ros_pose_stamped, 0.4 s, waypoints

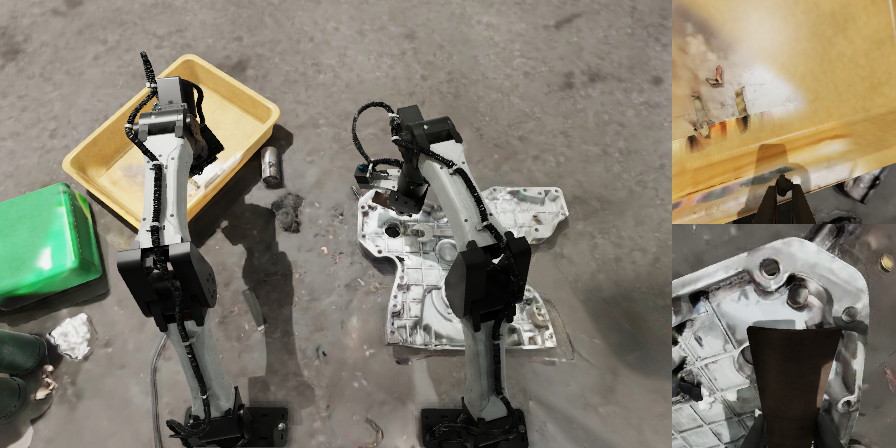R 435 -104 93, -5 5 -100, 94 -32 -6, 28. L 523 329 135, 34 14 -93, 63 -76 12, 10. Camera 63 36 885, 38 0 -92, 1 -100 0
right_pose: {position: {x: 0.4348, y: -0.1043, z: 0.0933}, orientation: {x: -0.813, y: -0.581, z: 0.004, w: 0.033}}
right_gripper: {position: 0.0276}
left_pose: {position: {x: 0.5230, y: 0.3286, z: 0.1352}, orientation: {x: -0.921, y: -0.343, z: -0.185, w: 0.005}}
left_gripper: {position: 0.0096}

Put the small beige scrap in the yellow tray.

right_pose: {position: {x: 0.4346, y: -0.1044, z: 0.0933}, orientation: {x: -0.813, y: -0.581, z: 0.005, w: 0.033}}
right_gripper: {position: 0.0000}
left_pose: {position: {x: 0.5721, y: 0.3691, z: 0.0961}, orientation: {x: -0.899, y: -0.367, z: -0.239, w: -0.027}}
left_gripper: {position: 0.0000}
